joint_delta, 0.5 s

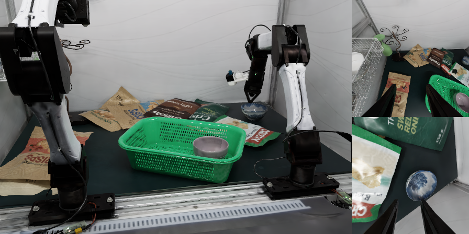R joints -7 125 112 -59 -1 -68, 496 -359 121, 31 -3 -95, 83 -47 29, 42. L joints -4 65 102 -68 0 0, 277 293 440, 85 -4 -52, -5 -100 0, 56. Camera -674 168 507, 92 -16 -36, -17 -98 0

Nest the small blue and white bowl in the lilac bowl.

R480525481537471486499
